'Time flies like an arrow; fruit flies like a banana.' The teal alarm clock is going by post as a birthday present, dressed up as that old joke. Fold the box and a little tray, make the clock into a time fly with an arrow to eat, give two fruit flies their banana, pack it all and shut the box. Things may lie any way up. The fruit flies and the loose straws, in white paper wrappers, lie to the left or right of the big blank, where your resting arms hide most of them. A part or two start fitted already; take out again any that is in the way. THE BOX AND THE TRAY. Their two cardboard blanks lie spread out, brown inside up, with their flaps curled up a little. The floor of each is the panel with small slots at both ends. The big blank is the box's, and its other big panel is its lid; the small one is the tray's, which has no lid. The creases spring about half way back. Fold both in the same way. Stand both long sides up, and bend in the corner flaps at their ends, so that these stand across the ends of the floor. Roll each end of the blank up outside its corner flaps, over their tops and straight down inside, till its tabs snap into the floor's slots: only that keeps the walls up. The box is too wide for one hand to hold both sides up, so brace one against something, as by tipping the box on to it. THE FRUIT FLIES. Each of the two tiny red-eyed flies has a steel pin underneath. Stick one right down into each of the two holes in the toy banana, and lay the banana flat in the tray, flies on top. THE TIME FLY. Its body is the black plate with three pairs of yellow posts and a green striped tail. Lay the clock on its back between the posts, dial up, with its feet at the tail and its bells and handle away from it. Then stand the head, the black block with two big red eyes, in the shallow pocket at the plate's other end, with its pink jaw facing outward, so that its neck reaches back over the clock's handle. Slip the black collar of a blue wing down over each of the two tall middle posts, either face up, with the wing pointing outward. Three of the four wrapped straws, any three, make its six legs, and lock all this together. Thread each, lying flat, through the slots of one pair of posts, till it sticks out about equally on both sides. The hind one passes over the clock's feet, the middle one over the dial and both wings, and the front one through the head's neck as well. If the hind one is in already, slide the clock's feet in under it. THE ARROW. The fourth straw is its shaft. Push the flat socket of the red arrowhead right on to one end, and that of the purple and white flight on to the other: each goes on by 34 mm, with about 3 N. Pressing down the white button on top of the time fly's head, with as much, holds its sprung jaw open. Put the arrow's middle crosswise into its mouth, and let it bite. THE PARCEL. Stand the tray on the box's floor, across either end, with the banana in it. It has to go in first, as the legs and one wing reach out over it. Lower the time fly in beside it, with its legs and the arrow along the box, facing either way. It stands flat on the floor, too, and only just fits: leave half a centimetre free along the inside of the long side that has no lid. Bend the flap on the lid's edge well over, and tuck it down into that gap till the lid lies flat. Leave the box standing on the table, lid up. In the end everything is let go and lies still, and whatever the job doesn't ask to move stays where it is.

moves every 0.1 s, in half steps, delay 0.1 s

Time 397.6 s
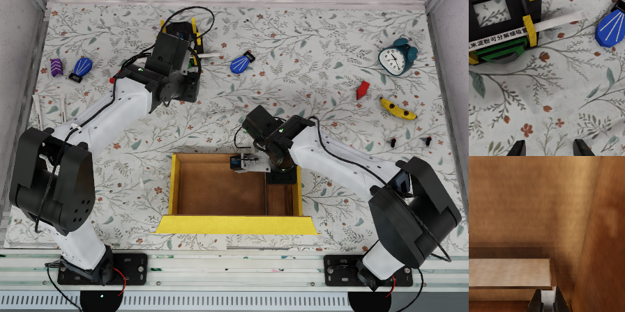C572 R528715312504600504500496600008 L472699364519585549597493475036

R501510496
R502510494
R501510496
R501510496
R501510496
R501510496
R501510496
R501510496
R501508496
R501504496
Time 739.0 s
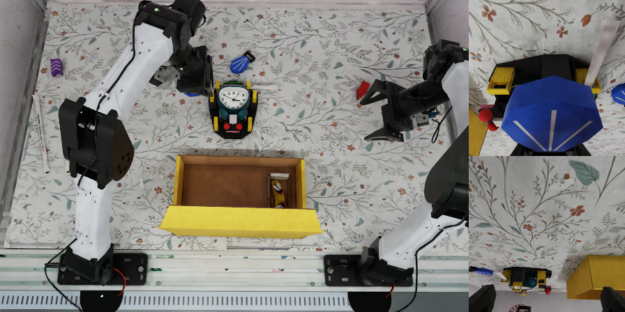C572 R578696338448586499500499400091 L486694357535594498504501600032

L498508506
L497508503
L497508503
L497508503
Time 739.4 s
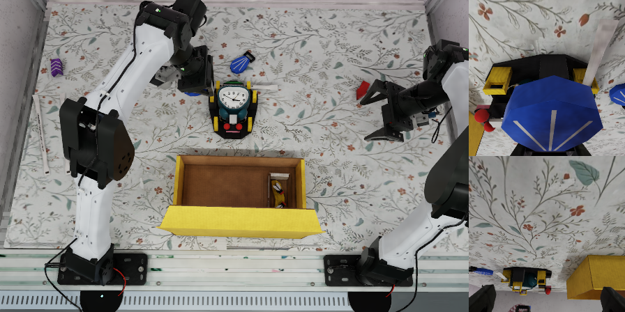C572 R578696338448586499500499400091 L487694357535594499503500600032

L499506504
L499506504
L497506503
L497506503
L497506503
L497506503
L497506503
L497506503
L497506503
L499504504
hold
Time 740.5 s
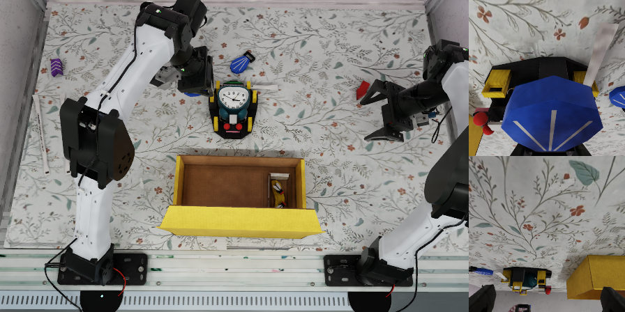C572 R578696338448586499500499400091 L487695358535594499503500600032

hold
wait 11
L501506503501500498500
L500512504
L502518505499498497500
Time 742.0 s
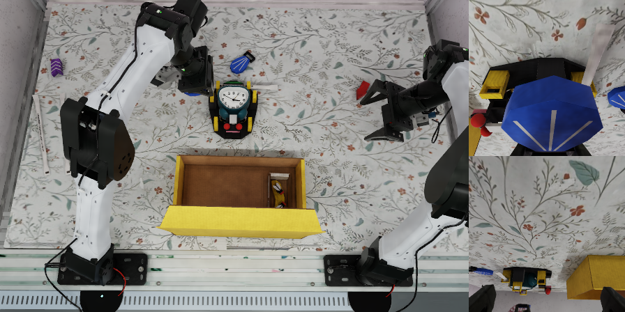C572 R578696338448586499500499400091 L487695358534594500503499600032

L501522503
L501524503
L502524501497498497500
L500520500
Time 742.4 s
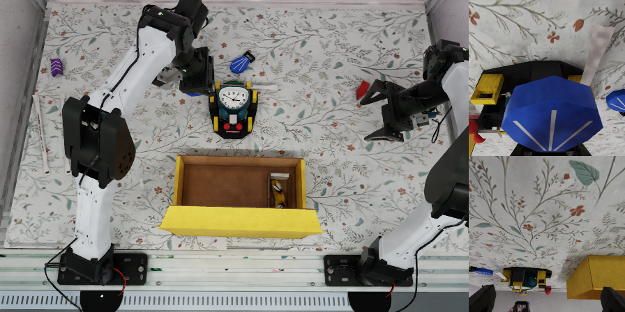C572 R578696338448586499500499400091 L487697359534594501502498600032

L500514500
L500506500
hold
L501504496
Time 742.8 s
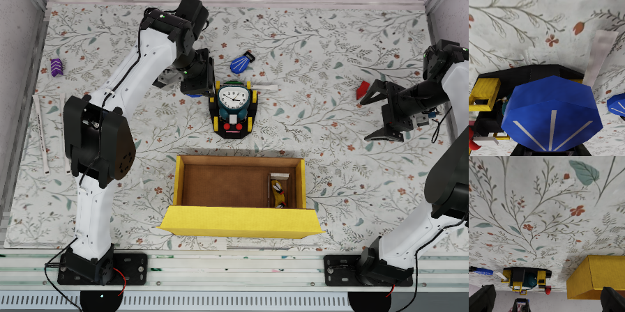C572 R578696338448586499500499400091 L487699359535594501502498600032

L500504496
L500504496
L500504496
L500504496
L500504496
L500504496
L501504496
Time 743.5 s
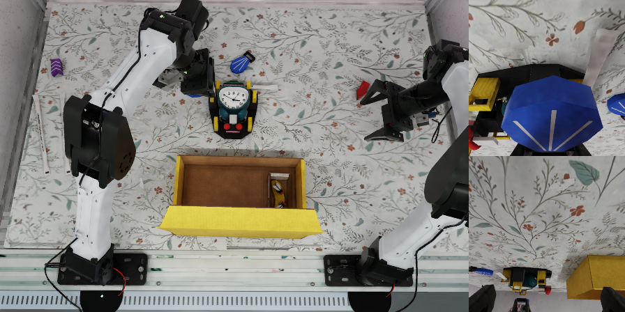C572 R578696338448586499500499400091 L487699359535594501502498600032

L501502496
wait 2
L498506499
L498510499
L498516499
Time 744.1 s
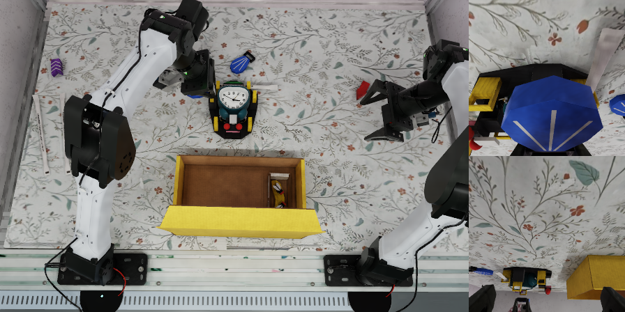C572 R578696338448586499500499400091 L488700359536593500502499600032

L497516501
L499512504
L499512504
L499514504
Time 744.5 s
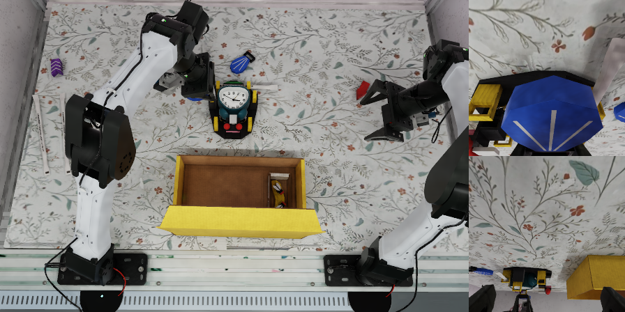C572 R578696338448586499500499400091 L487702358535594499502500600032

L499518502
L501512503
L501504503
hold
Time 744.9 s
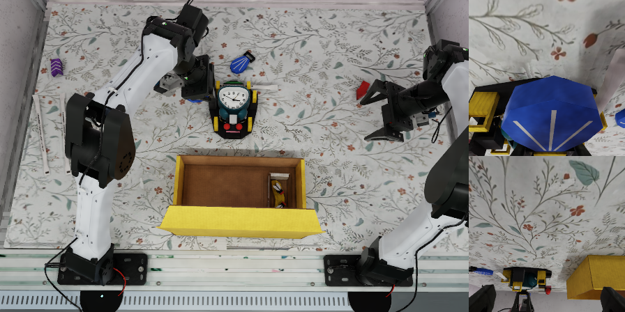C572 R578696338448586499500499400091 L487705359535594499502500600032

hold
L501504503
L502512501
L502512501
L501514503
L501514503
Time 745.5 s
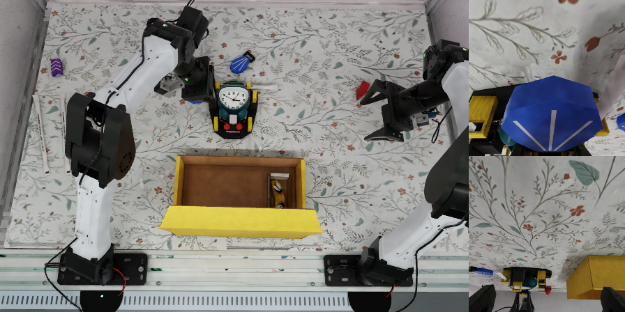C572 R578696338448586499500499400091 L487706359535594499502500600032

L499512502
L500510500
L501504503
hold
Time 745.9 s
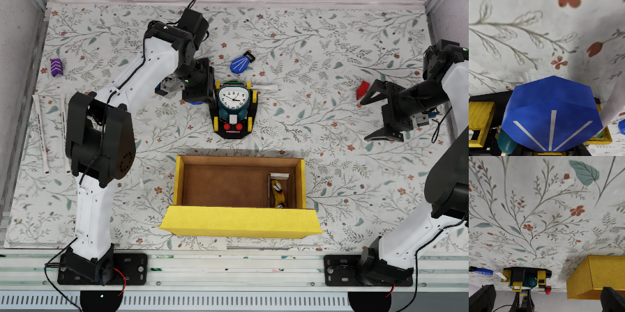C572 R578696338448586499500499400091 L487708359536593500502500600032

hold
hold
L502500501500500500490
hold
L503500499500500500514
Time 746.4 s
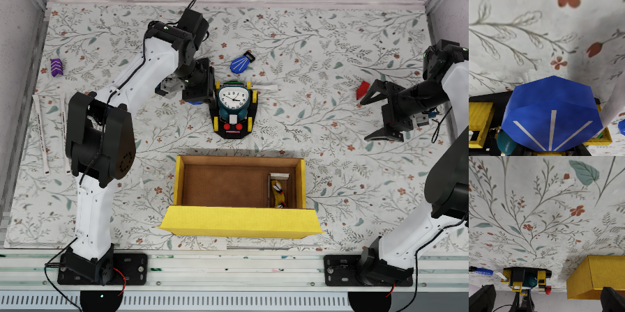C572 R578696338448586499500499400091 L487708359536593500502500600032

L500500500500500500509
L500500500500500500506
hold
hold
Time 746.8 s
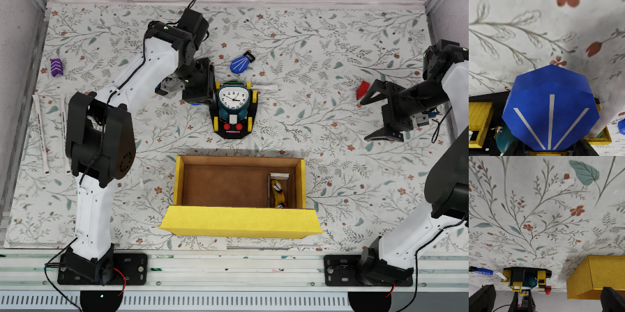C572 R578696338448586499500499400091 L487708359536593500502500600041

hold
L500484500504500500500
L501468503507500498500
L500454504510500497500
L500438506513500494500
L495402509515500495500
L490368509515502495500
L499368515523516496500
L503388514530530499500
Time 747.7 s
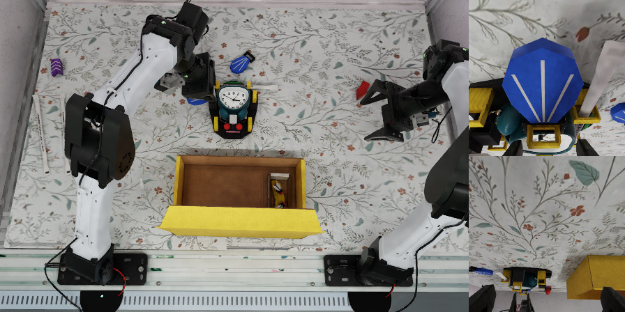C572 R578696338448586499500499400091 L488701361537593503502496600041

L501430509531540503500
L502454511532546506500
L506462519536550505500
L507468526538550506500
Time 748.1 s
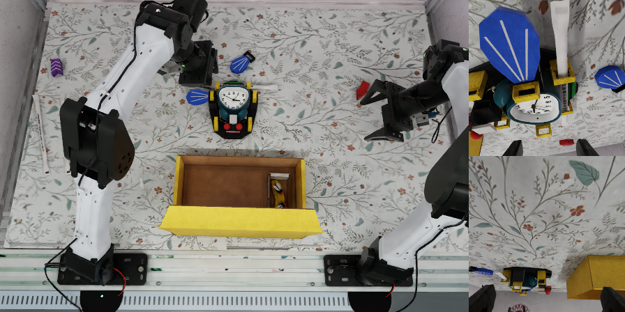C572 R578696338448586499500499400091 L489693363539592507518485597041

L510476530540552507500
L513482533540552507500
L516486536542552507500
L518490537542552507500
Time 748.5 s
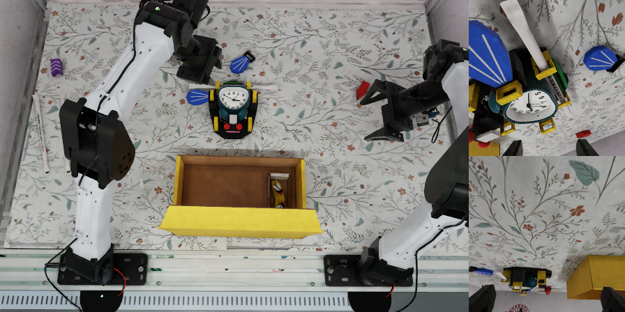C572 R578696338448586499500499400091 L490691365540591510540473588041

L519490539542552507500
L519490539544552508500
L519488541544552508500
L519488541545552511500
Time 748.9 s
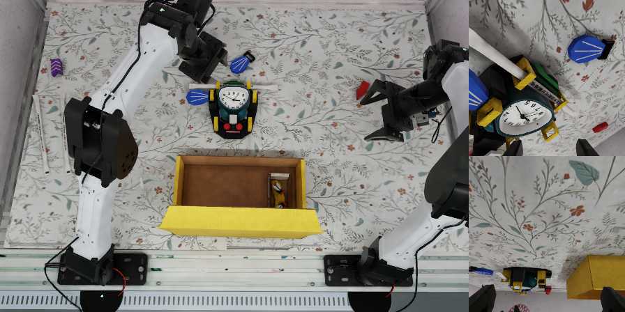C572 R578696338448586499500499400091 L492693368541590514559462571041

L519488541545552511500
L520488542545552511500
L520486544547552511500
L522482545547550511500
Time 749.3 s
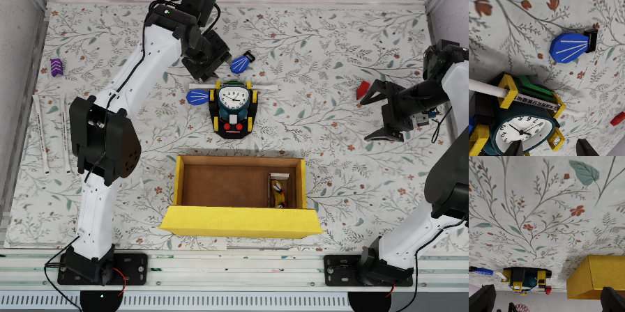C572 R578696338448586499500499400091 L494694371541589518575456549041

L522482545547550511500
L522482545547550511500
L522482545549550512500
L522482545549550512500
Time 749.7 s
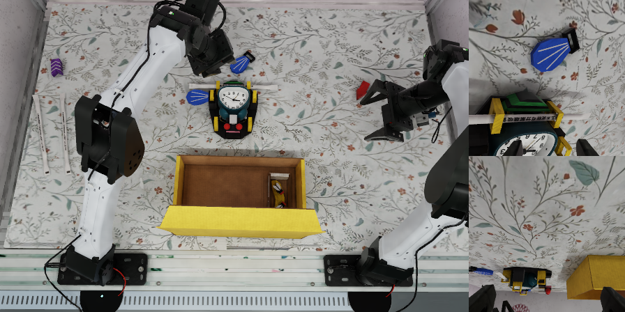C572 R578696338448586499500499400091 L497695375542588522585453524041

L523480545549550512500
L523482545548550514500
L523482545550550515505
L523480545550548515505
